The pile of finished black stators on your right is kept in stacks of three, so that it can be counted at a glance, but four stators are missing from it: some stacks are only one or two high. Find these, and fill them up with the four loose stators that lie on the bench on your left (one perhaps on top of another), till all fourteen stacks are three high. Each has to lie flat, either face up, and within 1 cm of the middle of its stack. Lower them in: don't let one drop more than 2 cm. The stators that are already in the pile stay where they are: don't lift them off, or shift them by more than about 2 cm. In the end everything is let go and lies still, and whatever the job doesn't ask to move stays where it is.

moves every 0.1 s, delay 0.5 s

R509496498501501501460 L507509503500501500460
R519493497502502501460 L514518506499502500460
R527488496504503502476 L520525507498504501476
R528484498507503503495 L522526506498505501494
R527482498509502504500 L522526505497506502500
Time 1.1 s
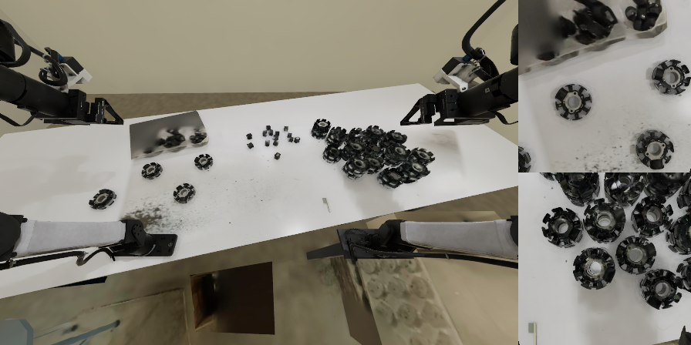C557 R612566336500588547600501498092 L392565339502587549600499497092

R526482498509502505500 L522526505497507502500
R525481498510501506500 L522527507497508502500
R525481499510501505500 L522529508495509502500
R523482500510500505500 L522531509494510502500
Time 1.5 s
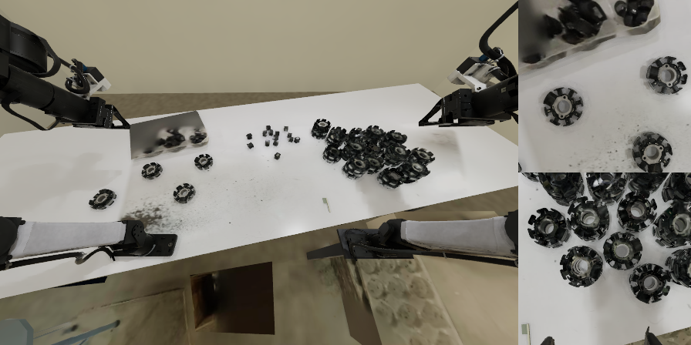C557 R620565334502588547600502491049 L398572342505588546600499492049

R521482501509499504500 L523533510494511503500
R517484502508498503500 L523532509494513503500
R513486502507498502500 L523532508494514503500
R505489503505497501500 L523532509494514503500
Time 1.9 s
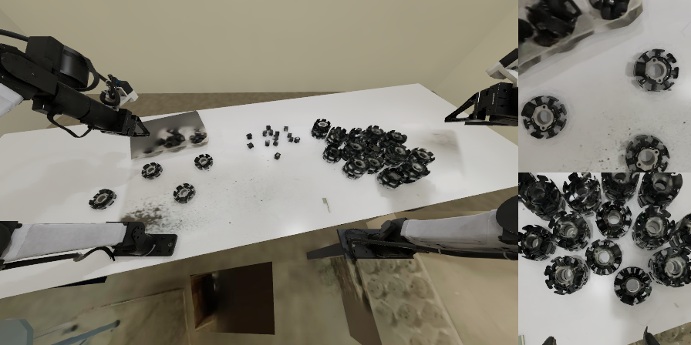C557 R632561332503585553598507483048 L406581344508590543598500481047

R500491503504497501500 L524533508494514503500
R498493503504497500500 L524533509494514503500
R499494503504498500500 L524533508494513503500
R499494502503498500500 L524533508495512503500
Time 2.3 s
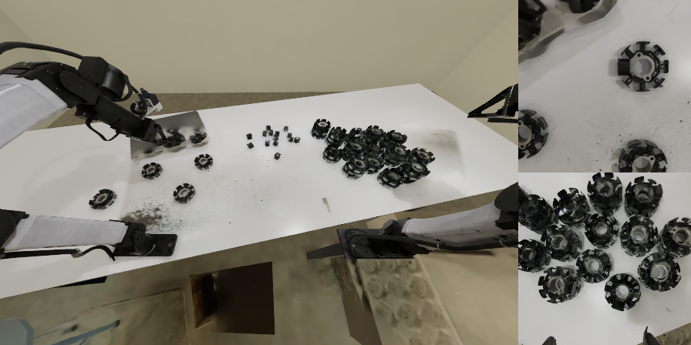C557 R641558331502582557597512479048 L414591348511593535595500470047

R499495502503498500500 L524533506495512502500
R499495502503499500500 L522531505496510502500
R499497502 L519528503496508502500
R500498501 L516523502497506501500
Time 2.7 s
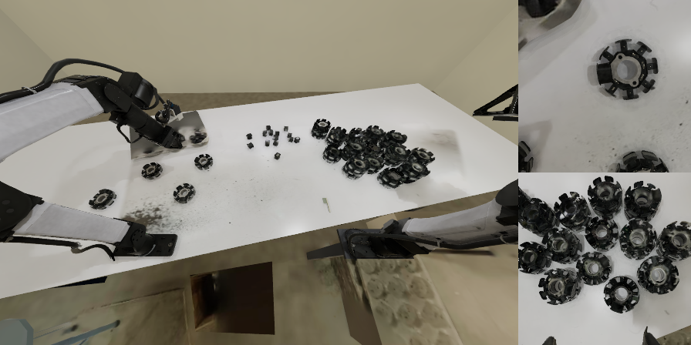C557 R642557331501581558597513480048 L422602351512595527590501456047

R500498501 L513519501498504501500
L511517500
L510515499
L508513499
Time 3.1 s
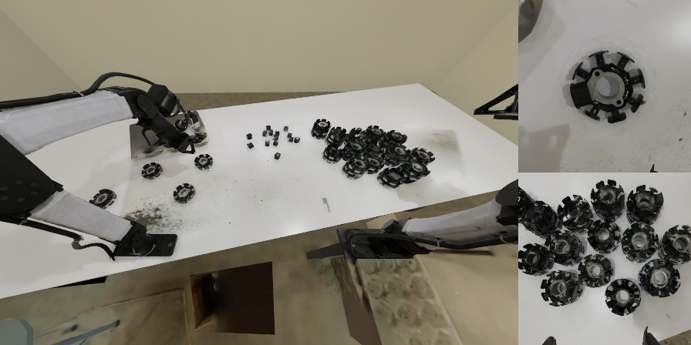C557 R641556331500580560597513482048 L430612354513597521584501447047

L506511499
L505510500
L505511499
L506511499
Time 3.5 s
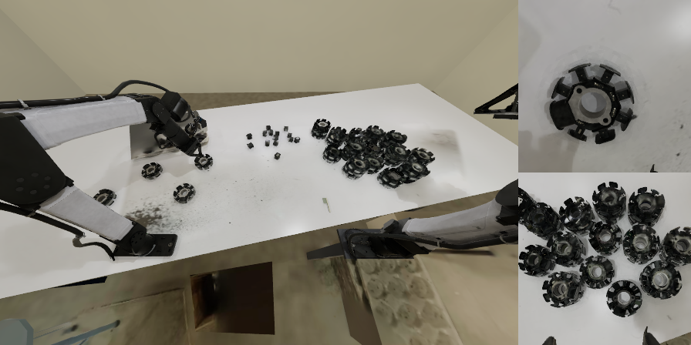C557 R641556332500580560597514482048 L434617355513597520582500443047

L505510498
L503508499
L501506499
L500505499
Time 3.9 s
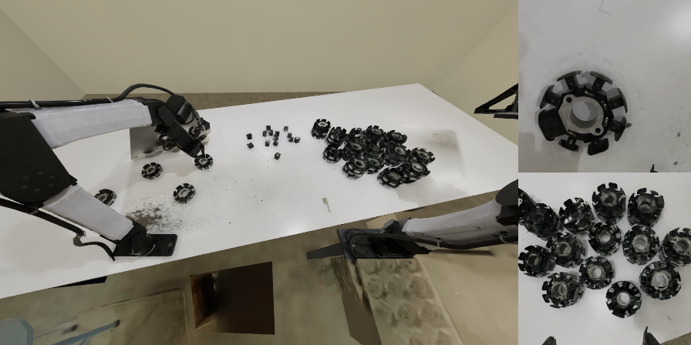C557 R641555332500580561597514482048 L436620355514597519581500442047

L501505499
L501505499
L501504499
L500502500
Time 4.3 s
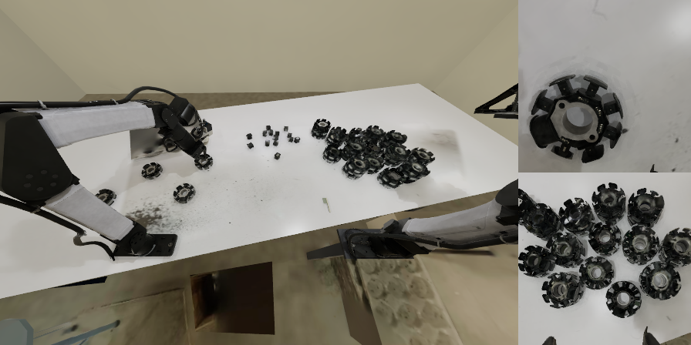C557 R641555332500580561597514482048 L438621355514597519581500442047

hold
hold
hold
hold
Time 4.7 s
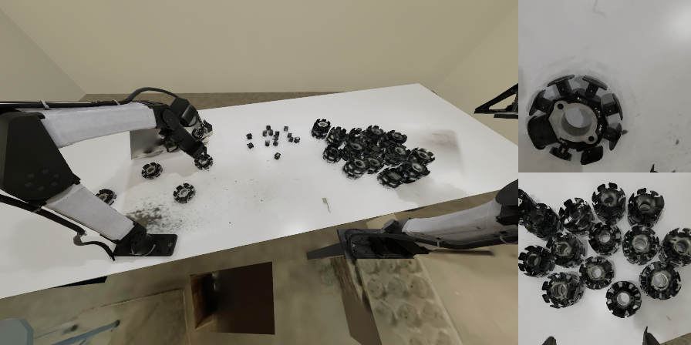C557 R641555332500580561597514482048 L438622355513597519582500442047

R490500503499500498500 L501509502
R480500506499500495500 L502517504
R469502508498500492500 L501525502
R465506507495502491500 L501526500
R467510507493504491500 L500523499
R472512507492506490500 L500519499
R477513506492508489500 L500512498
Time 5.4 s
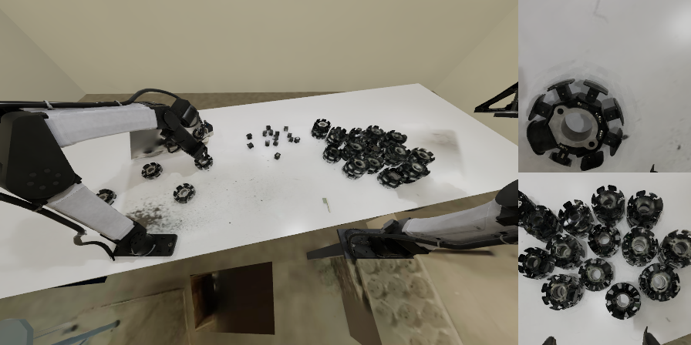C557 R640554333502579562598512482048 L438624356514597520582500442047

R482512505493509490500 L500505498
R493511502494509492500
R497509501495509493500
R496509502496507494500
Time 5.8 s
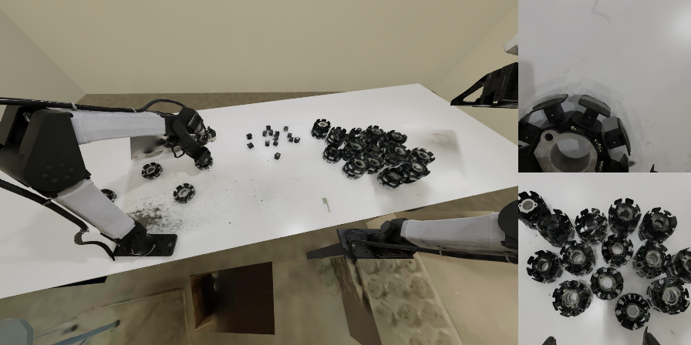C557 R626552337506577563599501489048 L439632357514597519582500442047

R496509502496505495500
R501509501496504496500
R504509501496504497500
R504510501496503498500 L500504500
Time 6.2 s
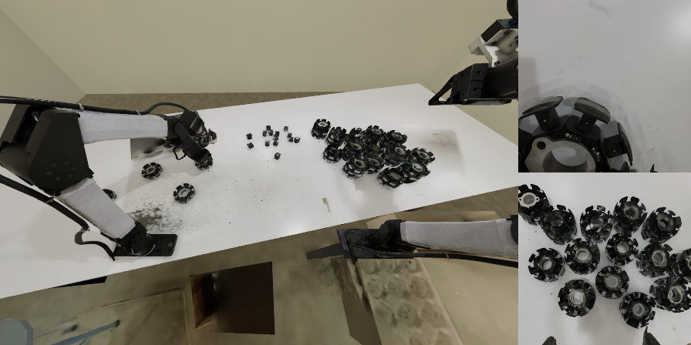C557 R617553340514579560599492487048 L439634356513597518582500443047

R502510501496502498500 L500507500
R502510501496501498500 L500510500
R502510501496501498500 L499510499
R502509501496501499500 L499509499
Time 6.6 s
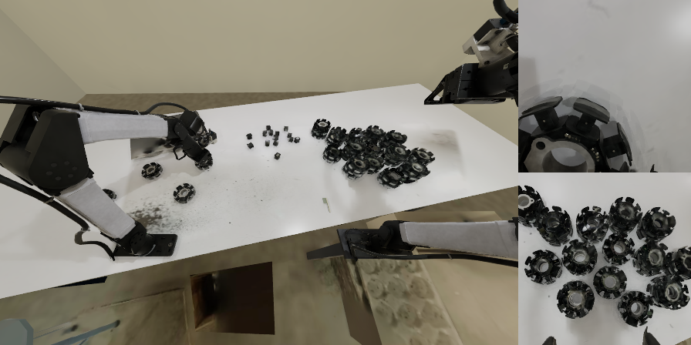C557 R615553340519578559598489484048 L439634356513597518582500442047

R501507501 L500509499
R500505500 L500508499
R500503499 L499506499
L499503500
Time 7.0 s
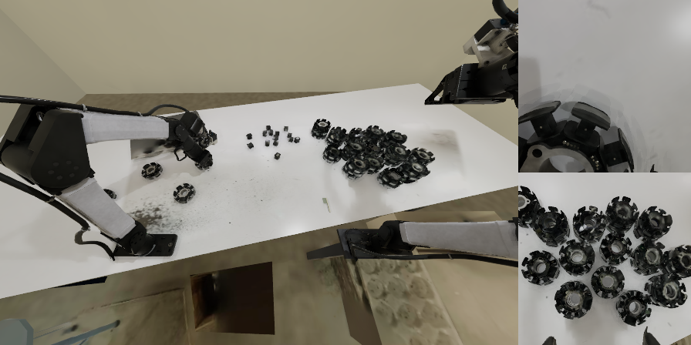C557 R615553340520578559598488482048 L439636356513597519582500442047

L499502499
L499502499
L499502499
L499502499
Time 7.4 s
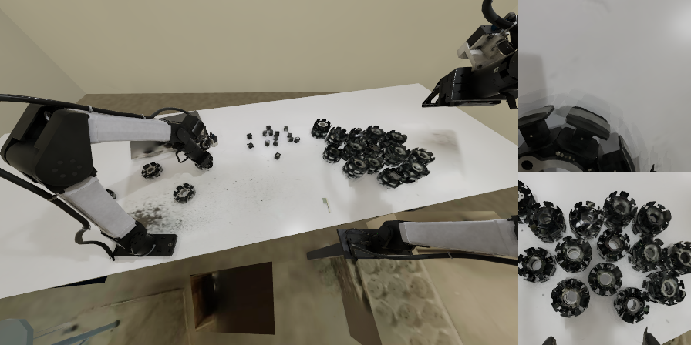C557 R616555341521580557597487482048 L439639356513597519582500442047

L499502499
L499502499
L499502499
L499502499
L499502499
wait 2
L500501499499500500460
L500501499500500500460
L500501499499500500467
L500501499499500500467
L500501499500500500467
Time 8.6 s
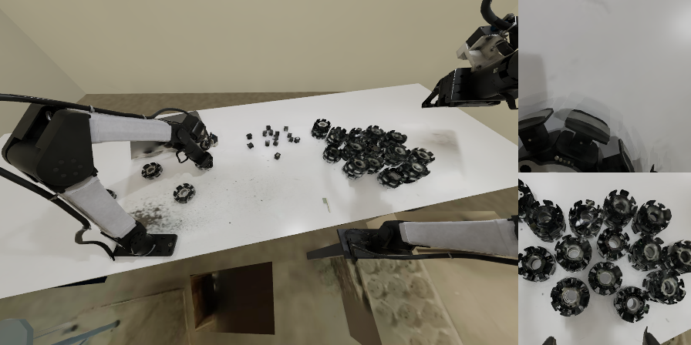C557 R616555341521580556597487482048 L439639356514597519582500442047

hold
hold
L502488505
L505476512
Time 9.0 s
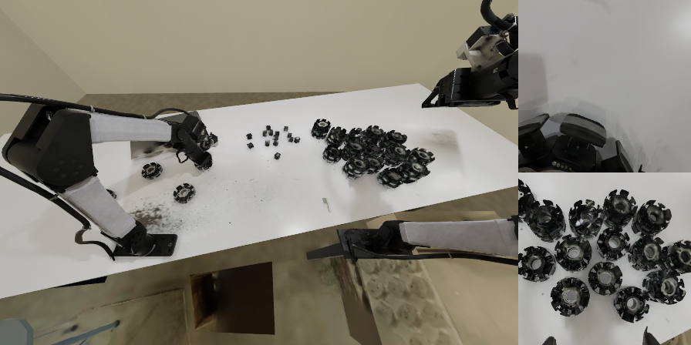C557 R616555341521580556597487482048 L439639356513597519582500442034

L514461511
L523448512505501498490
L533443509508502496490
L538444507510502495490
L540450503510502495490
L542453501511502495490
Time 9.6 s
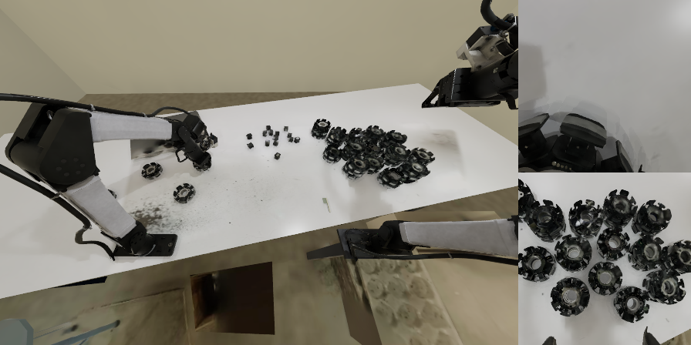C557 R616555341521580556597487482048 L438638354511599513582498443034

L543459499511502495490
L543464498510502495490
L543467497509502495490
L544470497509502494490
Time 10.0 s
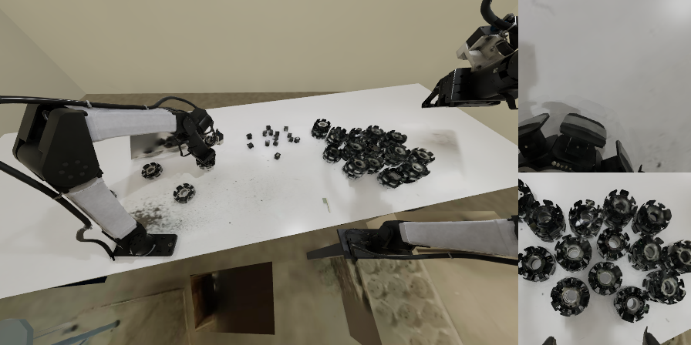C557 R616555341521580556597487482048 L446631351510599509579497439034

L544475496508502495490
L544479495506502496490
L544481495506503496490
L544481495506503496490
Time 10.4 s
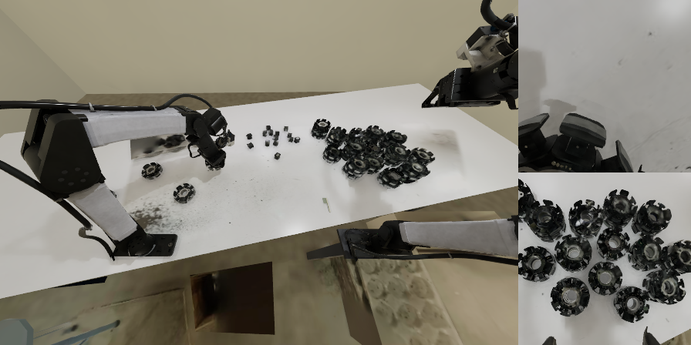C557 R616555341521580556597487482048 L459627346511599510576498435034

L545481494506503495490
L546481494505503495490
L545483493505502495490
L545484493505502495490
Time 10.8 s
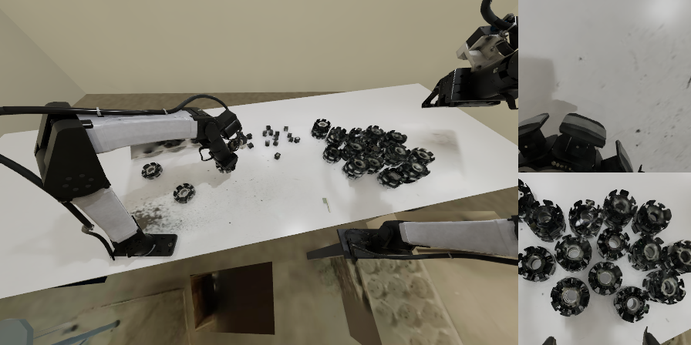C557 R616555341521580556597487482048 L472625341512599511572499430034

L545485493505502495490
L546486493505502495490
L545490493505502495490
L543493493505502495490
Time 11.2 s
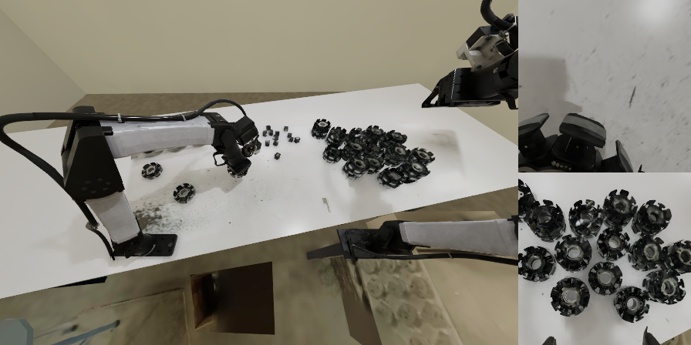C557 R616555341521580556597487482048 L484626335513599511567499426034

L531490498505501495490
L525493501505500495490
L524495504505500494490
L525497505505500493490
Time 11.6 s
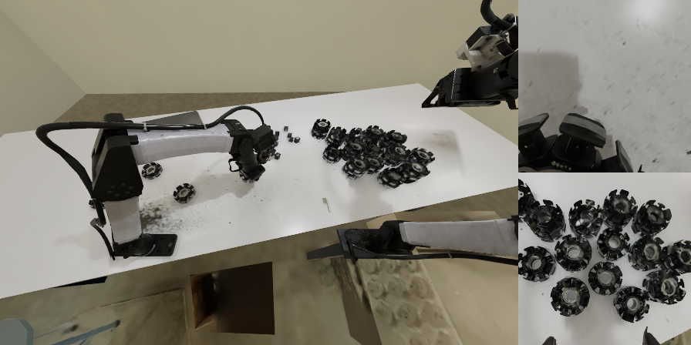C557 R616555341521580556597487482048 L497629330513599510564499423034

L520492505505500494490
L517490505505499494490
L515490506505499494490
L513493506504499495490
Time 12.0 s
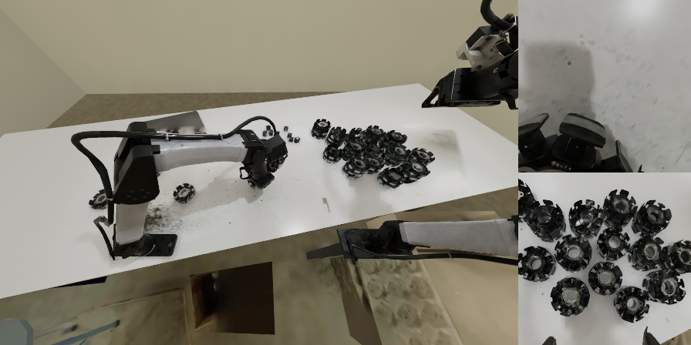C557 R616555341521580556597487482048 L504634326512599509561500421034

L509496504503499497490
L508497503503500497490
L508497503503500497490
L507497503503500497490
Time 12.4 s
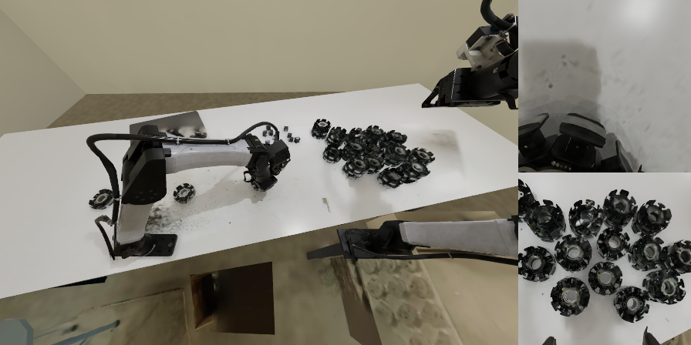C557 R616555341521580556597487482048 L507637326515598511561499421034

L506500503503500498490
L505499502
L504499501
L504499501
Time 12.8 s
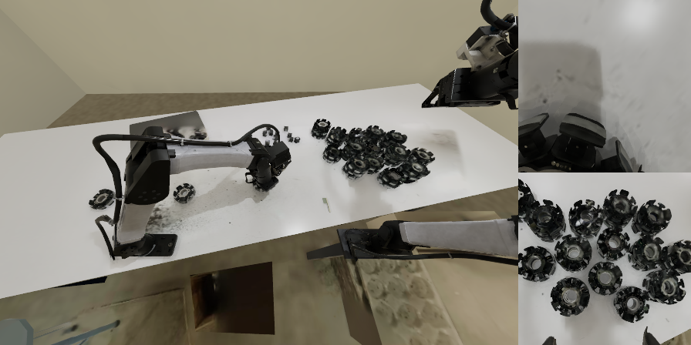C557 R616555341521580556597487482048 L508639326516598511561499421034

L504499501
L504499501
L504499501
L504499501
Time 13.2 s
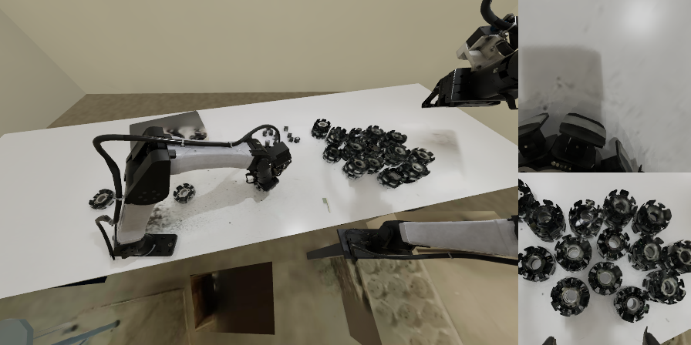C557 R616555341521580556597487482048 L509639326516598513561500421034

L504499501
R489506500500498500500 L504499501501500498514
R478512500499497500500 L504499501501500498514
R468516501499495499500 L510486504501500499512
R468516501500495499500 L516472508
R471515500500495498500 L518457509502500497500
R473514499499495498500 L517447508503500494500
R480509500500497498500 L511454506503500495500
R478510501500495498500 L501455504503498495500
R474513502500493498500 L491455503503497495500
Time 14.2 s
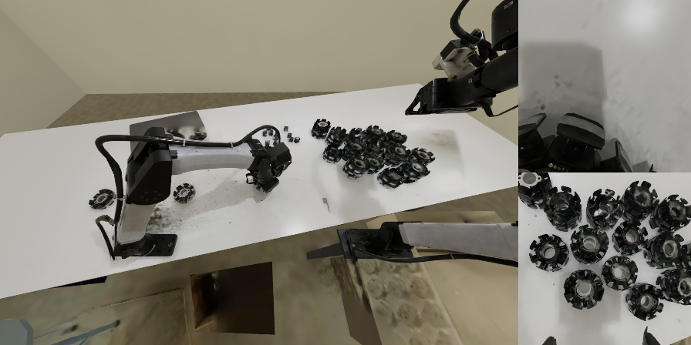C557 R607561341516582554599487491048 L509639326514598512561501421046

R469516501498490498500 L479456503503495495500
R467517501497489498500 L470455502504494493500
R466519502496488498500 L463463503504492494500
R465522504495487498500 L460472506504490494500
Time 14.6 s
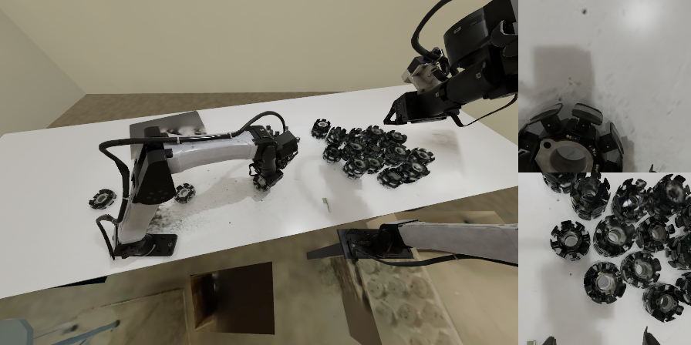C557 R597567340512585552599486501048 L511630327513598511561501421046

R464524503494486497500 L458478506504489495500
R462523502494484498500 L458480505503489496500
R460523502494482498500 L459479505504488495500
R460524502493481498500 L460479506504488495500
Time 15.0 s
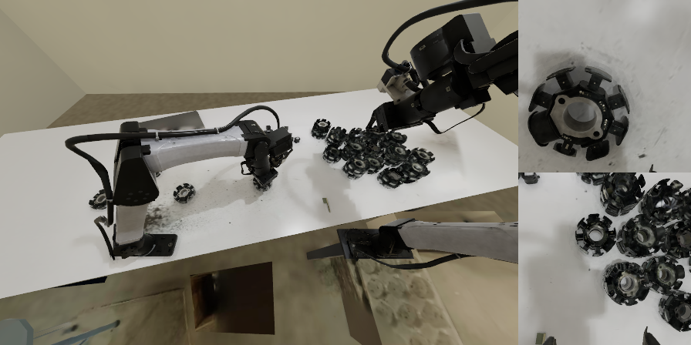C557 R586573339506586550598485515048 L504624325513599511563501423046

R459525501493480498500 L459480505504487495500
R459525500493480499500 L459481505504487495500
R459524499493480499500 L459482505504487496500
R459524499492480499500 L460483505504486496500
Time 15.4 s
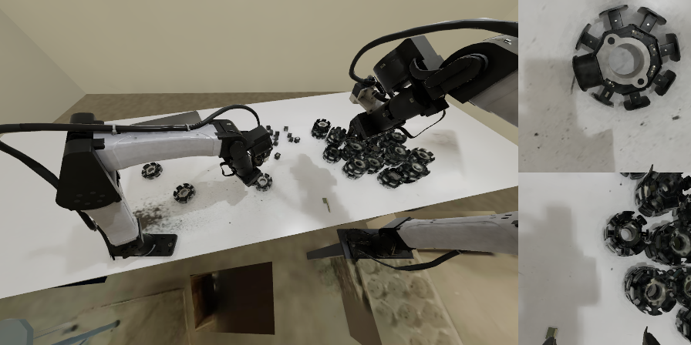C557 R575580340501589545594484530048 L489622324512598513570501429046

R458524499492480499500 L460484505504486496500
R456521501494480500500 L459485505504486496500
R454517502495480501500 L459485505504486496500
R454514503496480501500 L459486504505486496500
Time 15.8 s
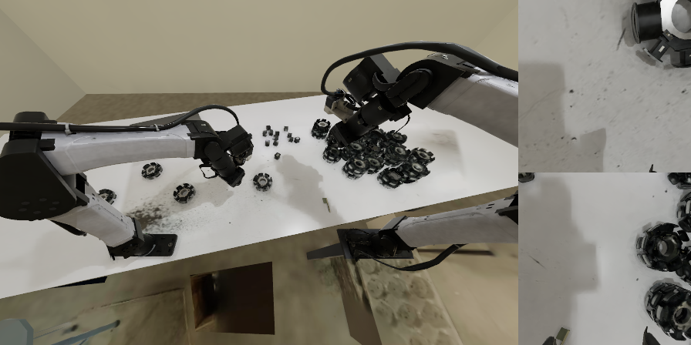C557 R563588340495593538586485549048 L475621323510598515578501438046

R454515503496481501500 L459487504505485496500
R454516503496482502500 L459488503504485496500
R454517503496483502500 L459488503504485497500
R454517502496483502500 L458489502504486498500
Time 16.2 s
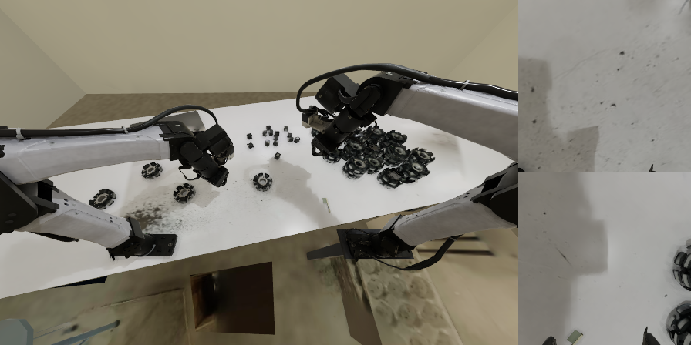C557 R552598339492596526575489565048 L461620323508598516586502449046

R454518501497484502500 L458490501504486498500
R454519501497485502500 L457491501503486498500
R456521499497487502500 L457491501503486498500
R457522498497488502500 L458491500503487499500
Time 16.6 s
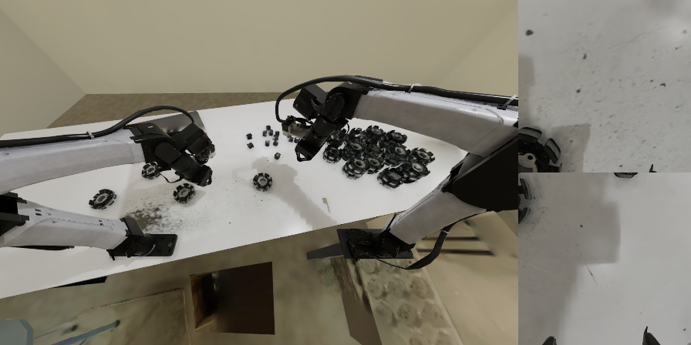C557 R539605339490598517562493578048 L447619322506598518593501462046

R462522496498491503500 L459492499503489499500
R465521496500494503500 L459492499503489499500
R473517495500496503500 L458493498503490499500
R478514495500498502500 L459493498503491498500
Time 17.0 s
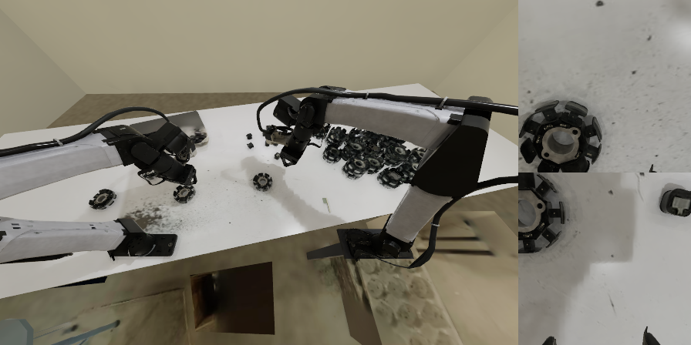C557 R527612339489599510550497587048 L432619322504598520598501478046

R485509497 L460493497503492498500
R489506498 L461493497503492498500
R491504500 L462494497503493499500
R491503500 L462494497503493499500
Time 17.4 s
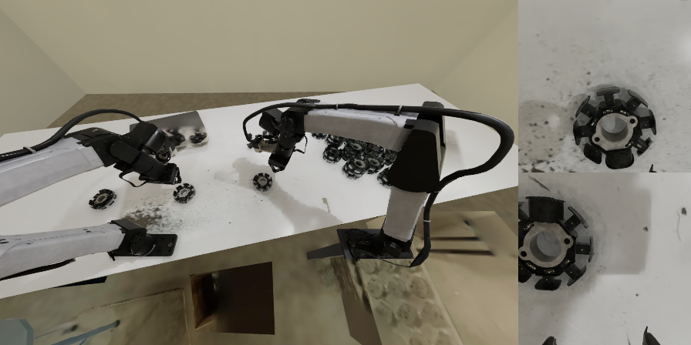C557 R518620338488599507542499591048 L417618321499598521600502495046

R491503500 L462494497503494499500
R491503500 L462494497503495499500
R492501500 L462494498503495499500
R494499501 L462494500503496499500
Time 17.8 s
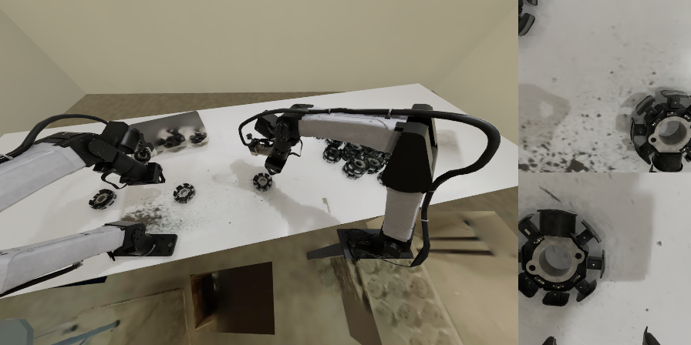C557 R515622337487599507541499591048 L402618321496598521599502511046

R496498501 L461493502504496500500
R498499501 L460490505505496500500
L459487507506497501500
L457486508506497502500
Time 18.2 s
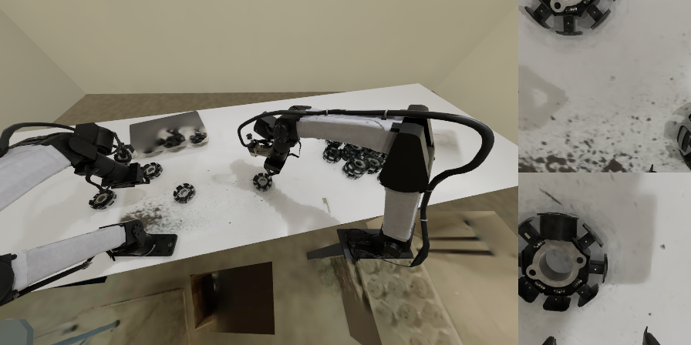C557 R514624337487599506541499591048 L388618319493598519597502525046

L456487507506497502500
L456488507506497502500
L458492505506498503500
L463494505506499503500
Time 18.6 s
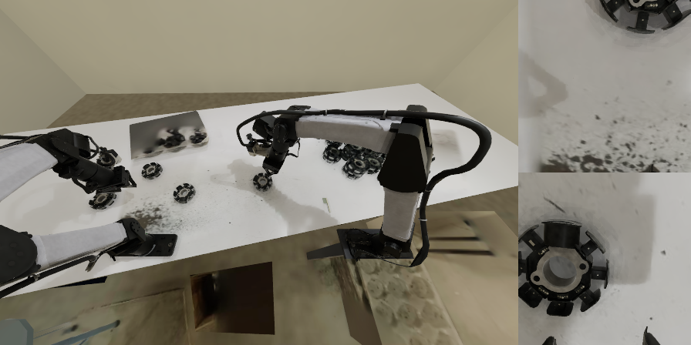C557 R513623337486599507541500591048 L375620316493598516594501535046

L469494504506500503500
L474494505506501503500
L478493505506502503500
L481493505505502503500
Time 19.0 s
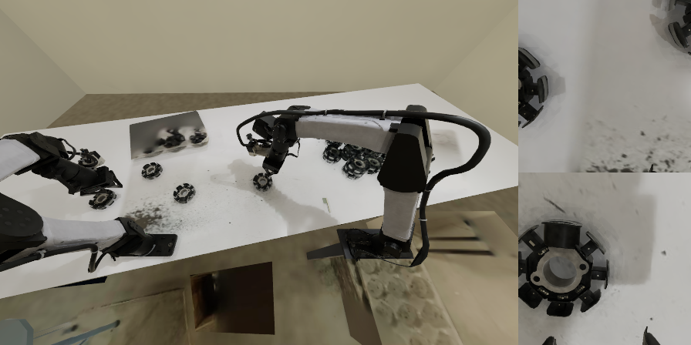C557 R513623337486599507541500591048 L362621315493599516590500543046

L482492506505502503500
L484491507506502503500
L484491507506501503500
L485492506506501503500
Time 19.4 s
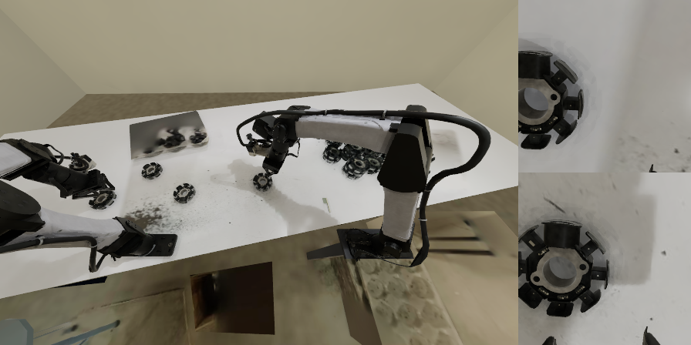C557 R513623337486599507541500591048 L354624314492598516589500545046

L486493505505501503500
L487493505505501503500
L490492505505501503500
L492491505504501502500
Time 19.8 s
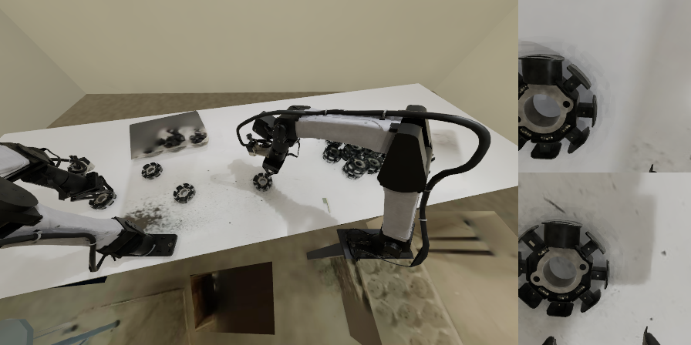C557 R513623337486599507541500591048 L351626313493598516589499545046

L494491505504501502500
L493491505504501502500
L493490505504501502500
L493490505504501502500
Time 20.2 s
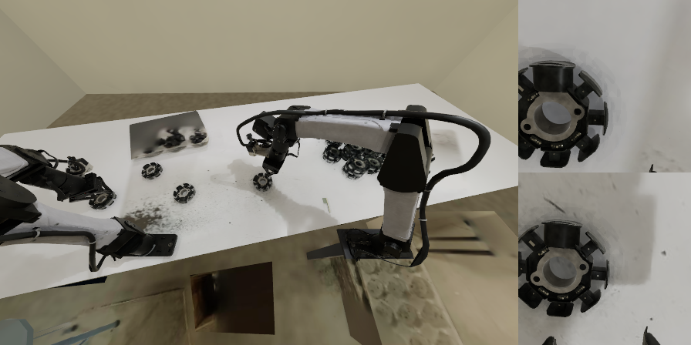C557 R513623337486599507541500591048 L348627313492598517590500545046

L494491505504501502500
L495492505503500502500
L497494503
L497495502
L498497501
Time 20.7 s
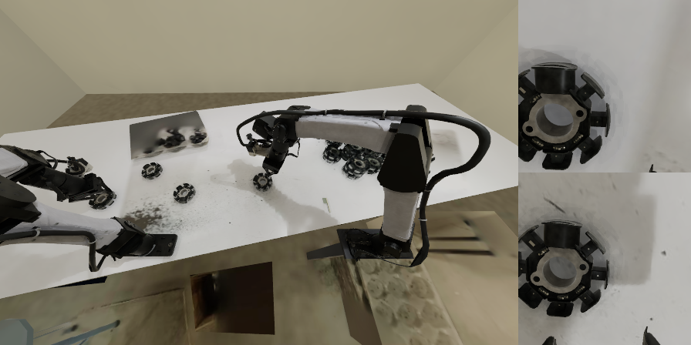C557 R513623337486599507541500591048 L348627313492598518590499544046

L499497501
L499497500
L499498500
hold
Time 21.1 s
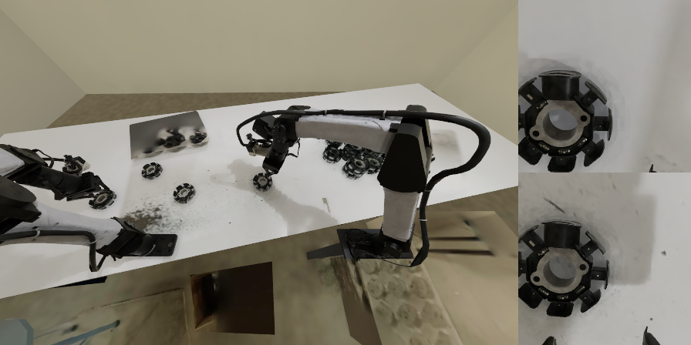C557 R513623337486599507541500591048 L347626314491598520590499544046

hold
hold
R494507500 L495510501
R488514500 L489521503
R485521499 L493530500
